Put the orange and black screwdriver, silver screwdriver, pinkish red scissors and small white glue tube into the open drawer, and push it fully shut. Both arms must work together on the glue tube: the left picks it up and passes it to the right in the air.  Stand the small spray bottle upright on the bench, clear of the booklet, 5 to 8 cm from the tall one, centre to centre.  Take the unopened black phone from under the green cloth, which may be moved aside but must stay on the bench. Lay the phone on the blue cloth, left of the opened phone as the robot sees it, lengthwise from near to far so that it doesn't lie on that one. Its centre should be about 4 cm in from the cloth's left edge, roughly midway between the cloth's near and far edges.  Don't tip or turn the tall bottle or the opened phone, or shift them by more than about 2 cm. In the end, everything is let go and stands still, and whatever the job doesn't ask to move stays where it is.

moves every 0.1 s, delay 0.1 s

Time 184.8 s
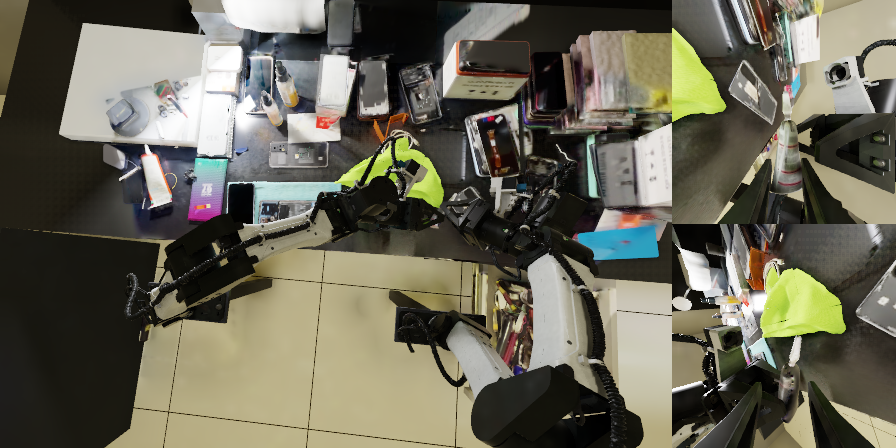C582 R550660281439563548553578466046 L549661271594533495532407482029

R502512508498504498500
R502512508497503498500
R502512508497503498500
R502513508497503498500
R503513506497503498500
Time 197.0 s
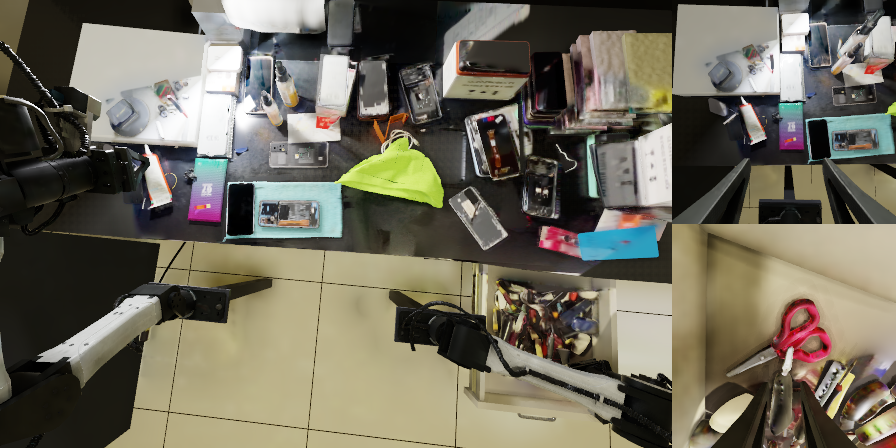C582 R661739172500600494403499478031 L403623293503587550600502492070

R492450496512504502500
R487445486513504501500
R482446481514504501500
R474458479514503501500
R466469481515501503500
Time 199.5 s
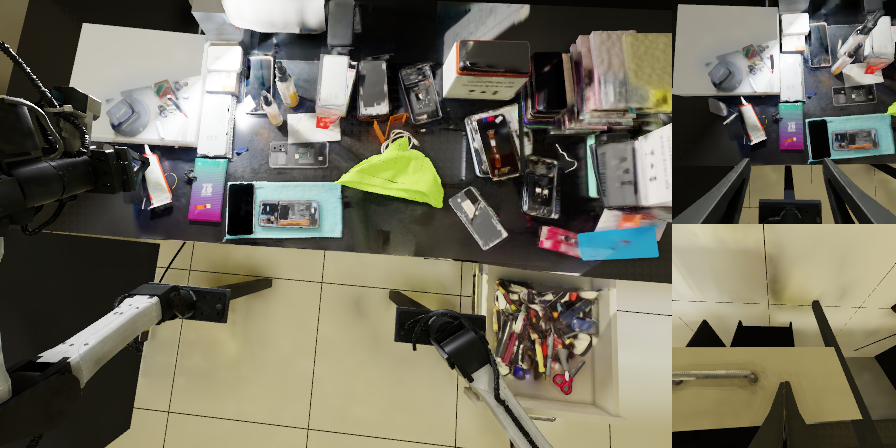C582 R612734137496588548400496500000 L403623293503587550600502492070

R513491519502498495500
R513487515501499495500
R514482512500500495500
R515480511499501495500
R515479514500501495500
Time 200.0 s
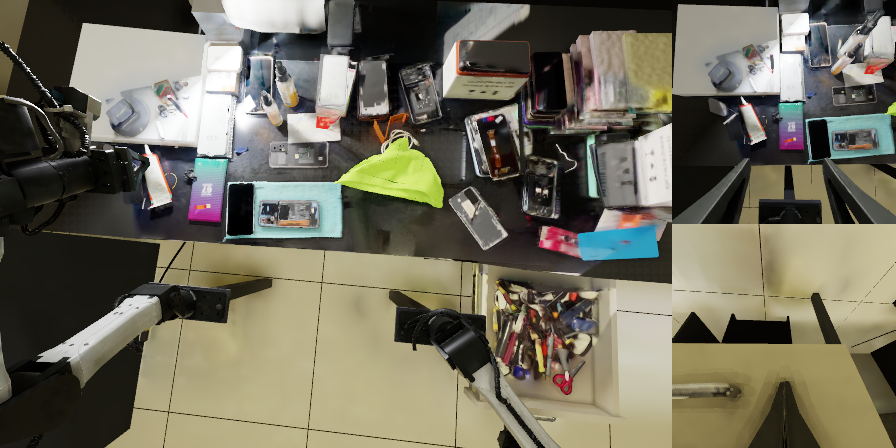C582 R611737145495586550400496497000 L403623293503587550600502492070

R514480521501501496500
R514481535504500497500
R515482548506500497500
R515482560508500498500
R516482569511500498500
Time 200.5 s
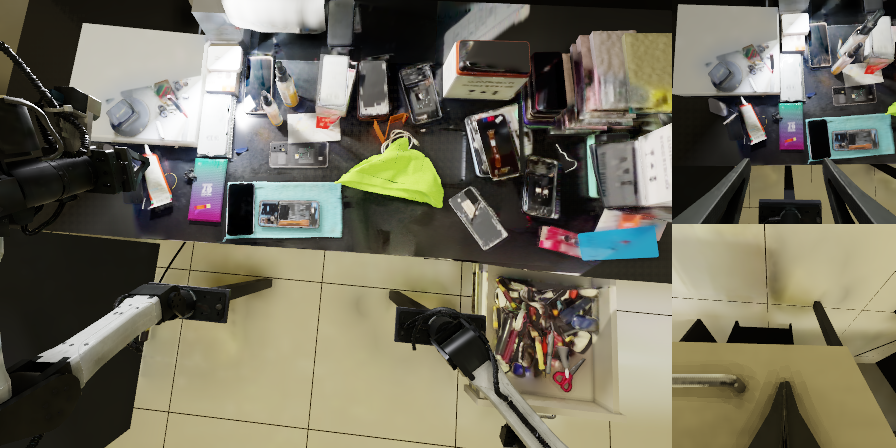C582 R612737148496591542400497498000 L403623293503587550600502492070

R516482573513501497500
R516482574514502497500
R516481571514503496500
R516481568513504496500
R516481564512504496500
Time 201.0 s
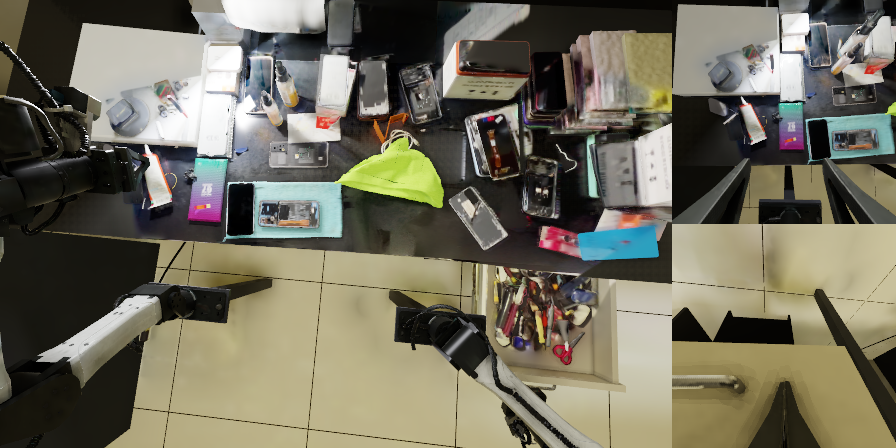C582 R614737168493590544400495495000 L403623293503587550600502492070

R515480562511504496500
R515480561510504496500
R515480561510504496500
R515481562511504496500
R515481563512504496500
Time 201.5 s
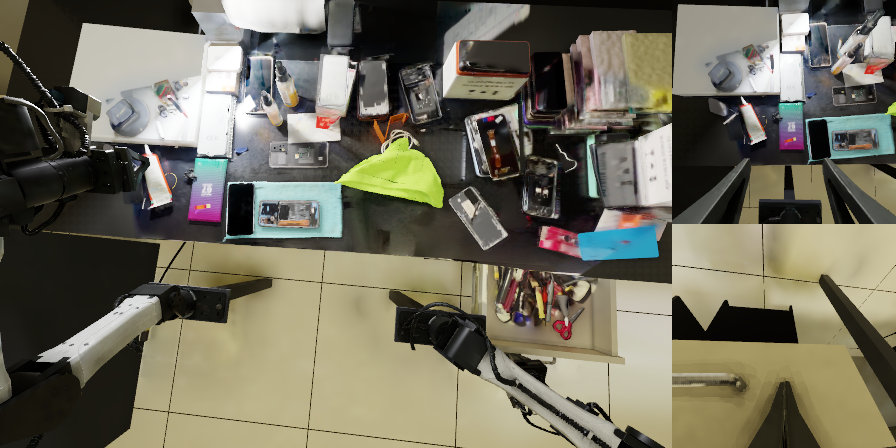C582 R616736185493590544400495494000 L403623293503587550600502492070

R515481564513504496500
R515481564513504496500
R515481564513505496500
R515481563513505495500
R515481563513505496500
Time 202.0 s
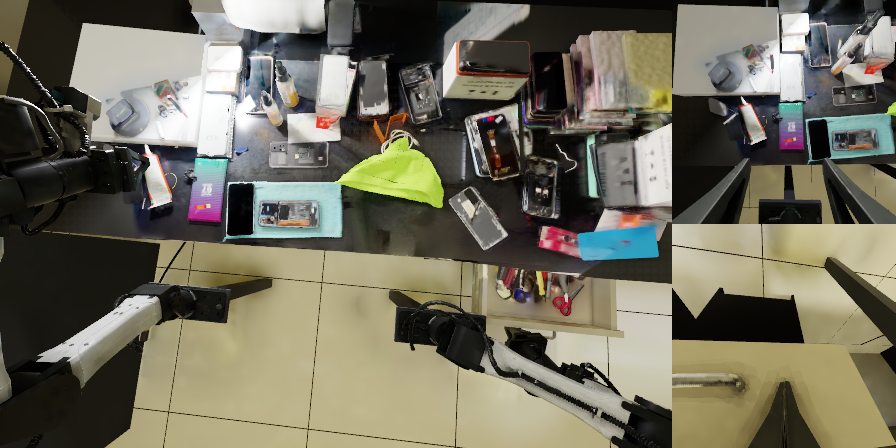C582 R618736203493589545400495494000 L403623293503587550600502492070

R515480563513504496500
R515480563513504496500
R515480563513504496500
R515480563513504496500
R515480561513504496500
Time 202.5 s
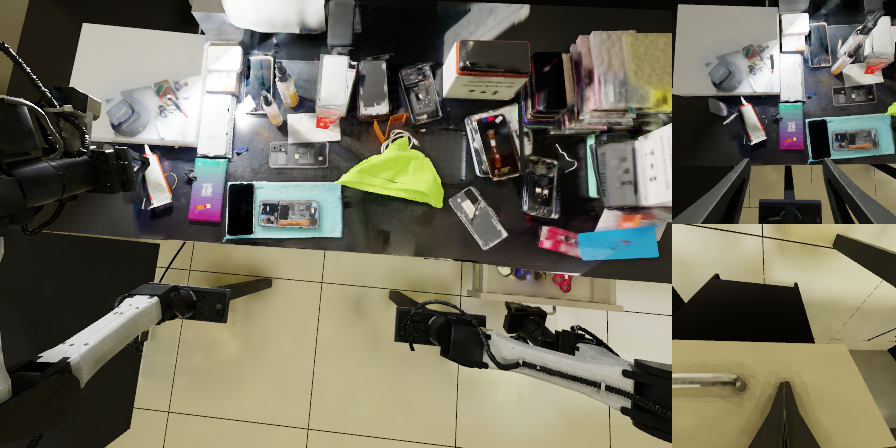C582 R619737221494589545400495495000 L403623293503587550600502492070

R514480550513503496500
R514480545513503497500
R513480540512502497500
R511482533510502497500
R512482532510501496500
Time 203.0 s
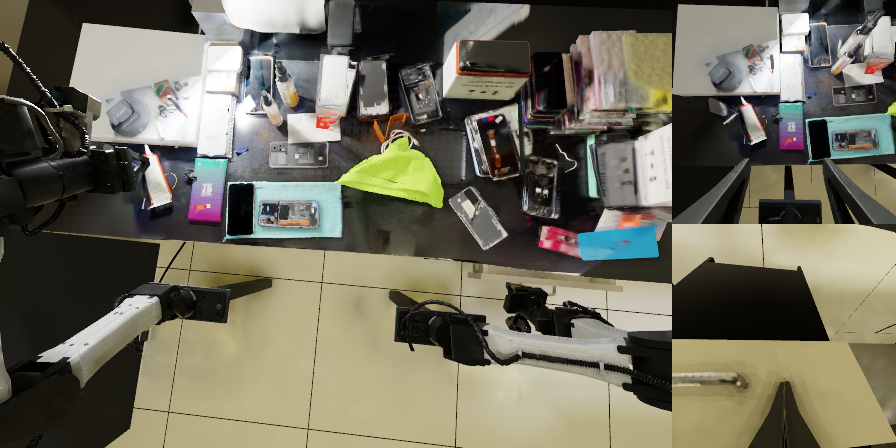C582 R621736234495587548400495498000 L403623293503587550600502492070

R511482531510500496500
R511482530510500496500
R511482527510499496500
R511482527510499496500
R511482527510498495500
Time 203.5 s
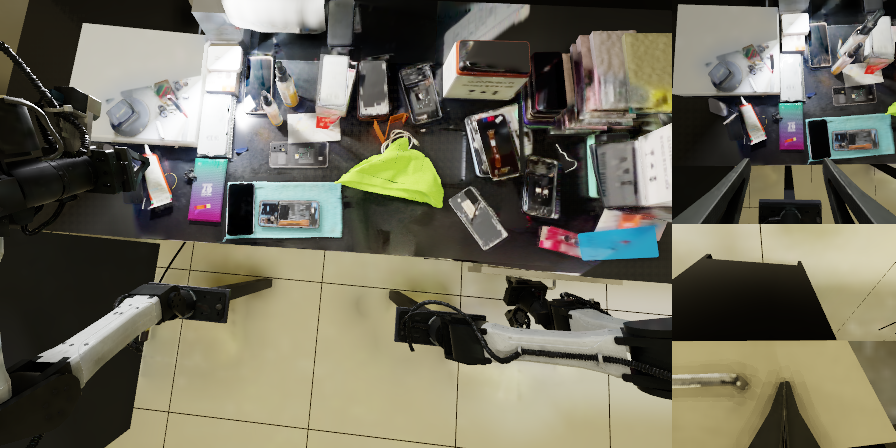C582 R621736238495587548400495500000 L403623293503587550600502492070

R511482528510498495500
R510482529510498495500
R510482527510498495500
R510482524509498496500
R510482521509498496500
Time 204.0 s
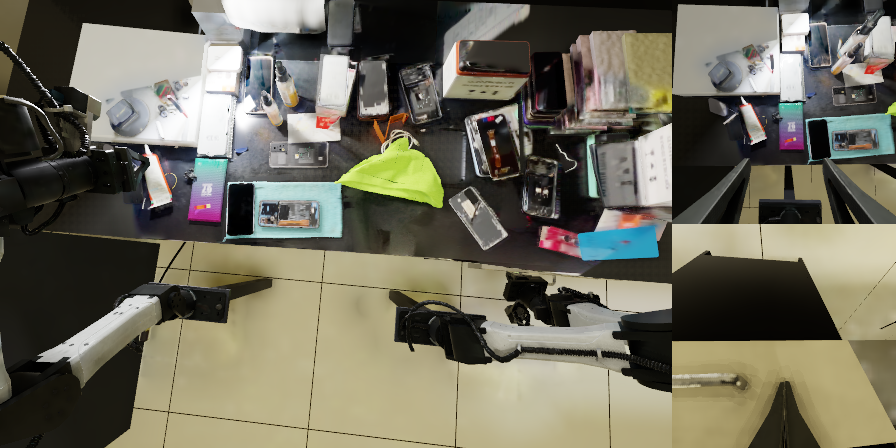C582 R621736241495587548400495500000 L403623293503587550600502492070

R509482519509498496500
R510482519509498496500
R510482519509497496500
R509483518509497496500
R508485516509498496500
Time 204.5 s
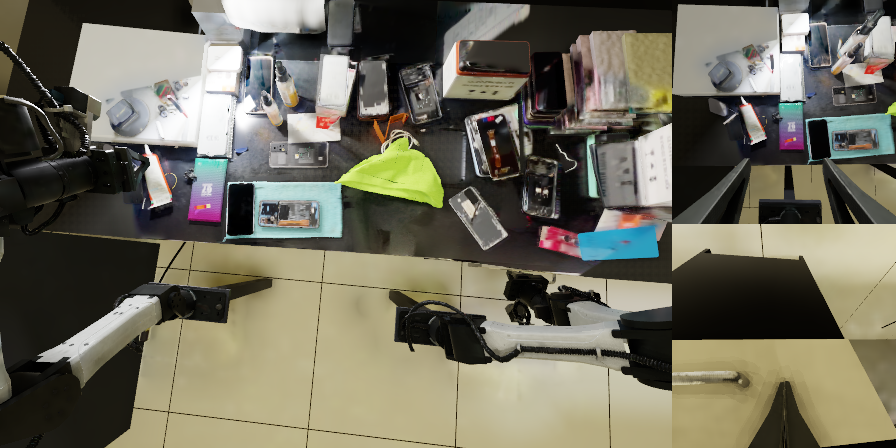C582 R622735242496587549400496500000 L403623293503587550600502492070

R505489512508498497500
R502494508506499499500
R502495507505499499500
R502495507505499499500
R502495507505499499500
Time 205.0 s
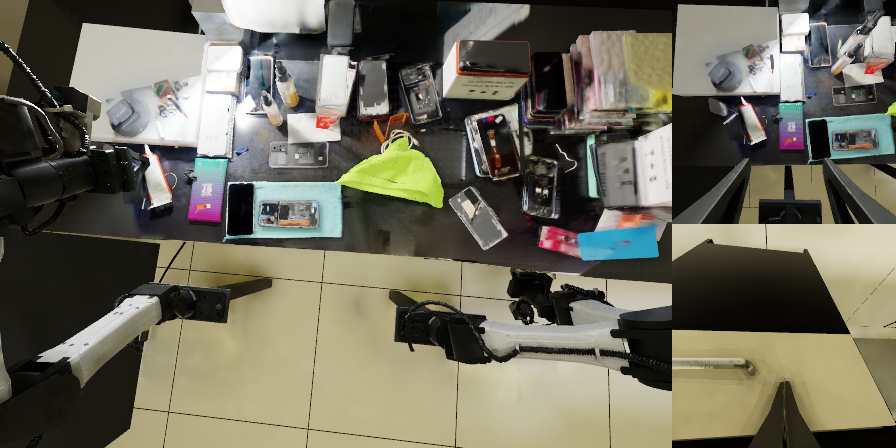C582 R623733244497586551400497499000 L403623293503587550600502492070

R502495507505499499500
R502495507505499499500
R502495507505499499500
R502495507505499499500
R502495507505499499500
R502495507505499499500
R502495507505499499500
R501493497505499499500
R500492486505499499500
R498487476505499499500
R496485468503499500500
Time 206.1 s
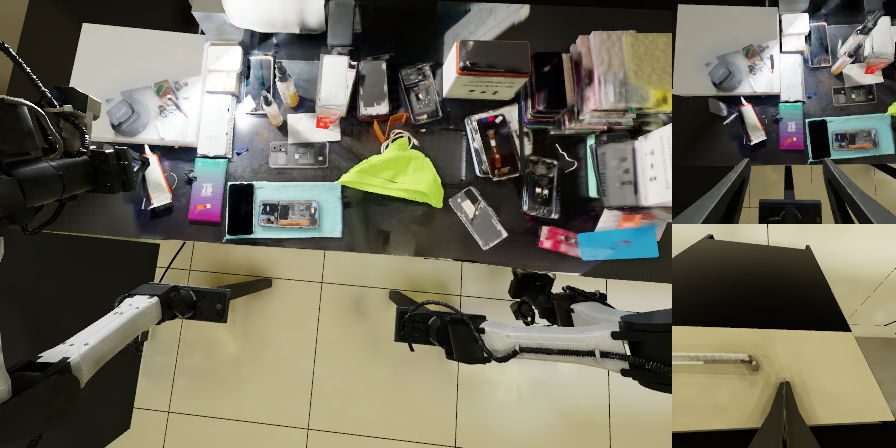C582 R625731244499584554400500499000 L403623293503587550600502492070

R488484461
R478486459496498507500
R472485461495498509540
R470484463495497510540
R469483464495498510540
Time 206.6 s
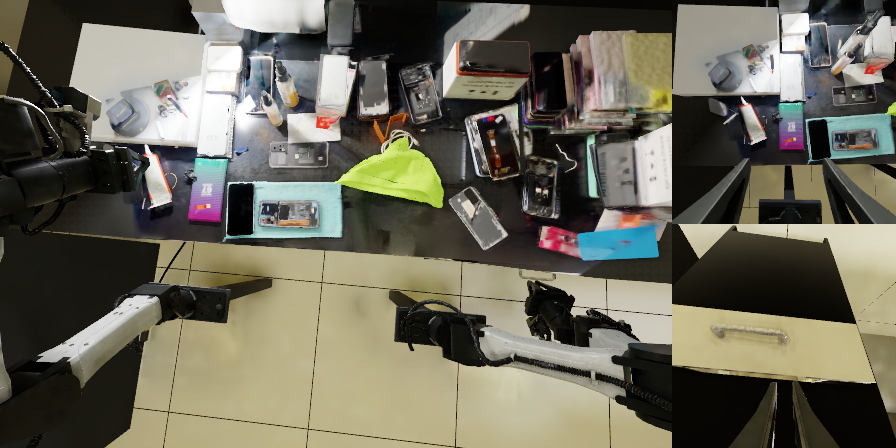C582 R630720235507580559400509500028 L403623293503587550600502492070

R468483465495498511521
R468492473495498512512
R468502481495498512500
R470509487495498512500
R473510488495498511500
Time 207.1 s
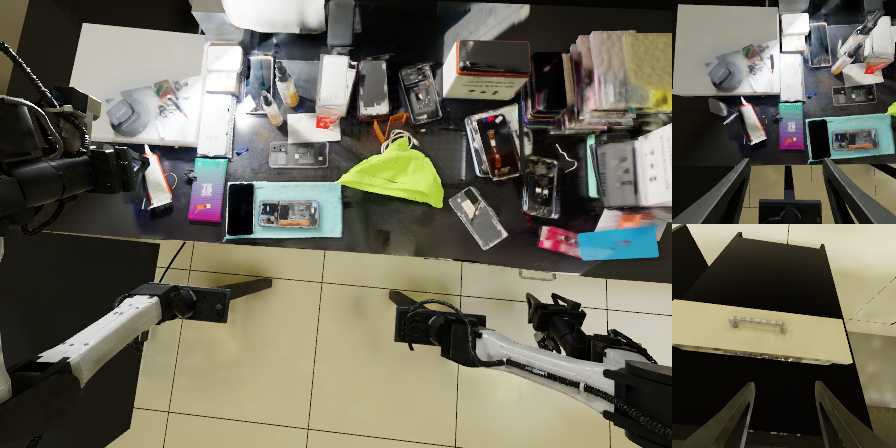C582 R629711228507580559400509499059 L403623293503587550600502492070

R475510488495499511500
R476511487495499510500
R479510488495500510500
R482510490495500508500
R485509494496499507500
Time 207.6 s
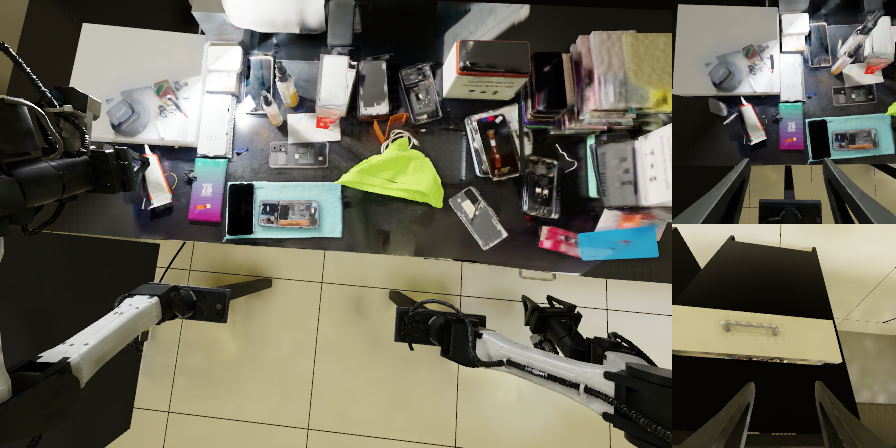C582 R626712226502581558400504498059 L403623293503587550600502492070

R490507497497499505500
R494506498499500503500
R497504500
R499502500
hold
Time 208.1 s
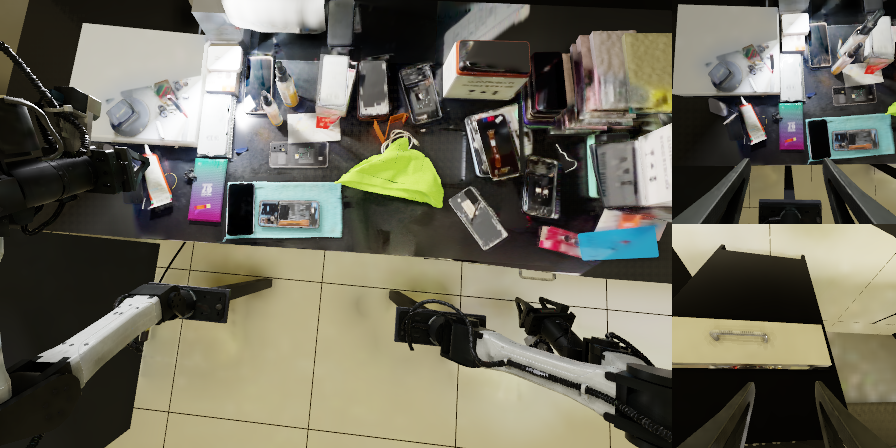C582 R622714225498583556400499497059 L403623293503587550600502492070

hold
hold
hold
hold
hold
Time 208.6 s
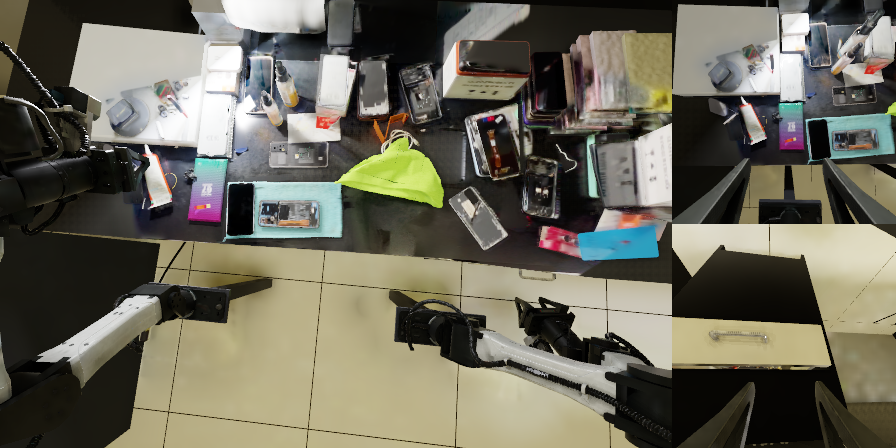C582 R622714225498583556400499497059 L403623293503587550600502492070

hold
hold
hold
hold
hold
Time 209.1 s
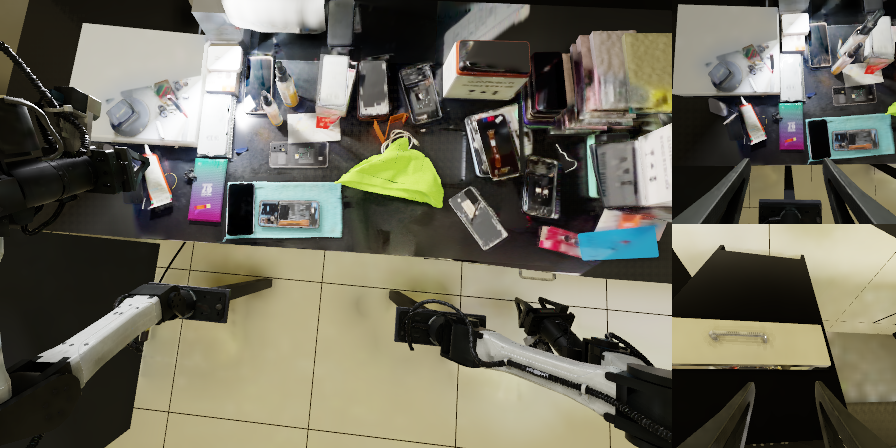C582 R622714225498583556400499497059 L403623293503587550600502492070

hold
hold
hold
hold
hold
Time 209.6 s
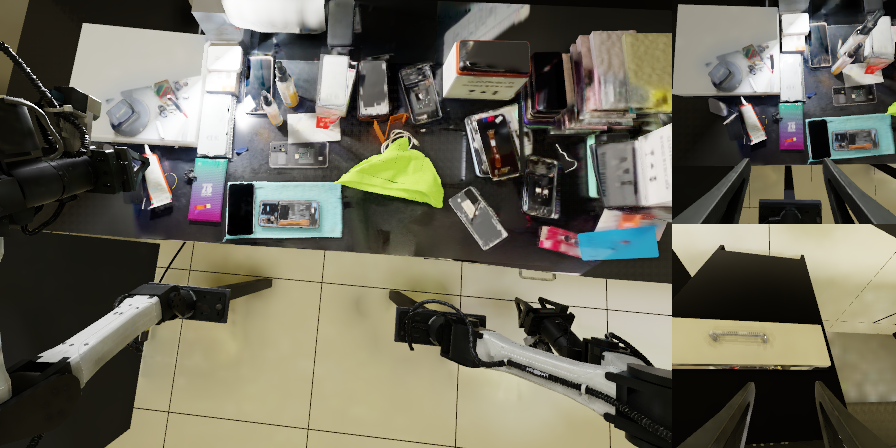C582 R622714225498583556400499497059 L403623293503587550600502492070

done
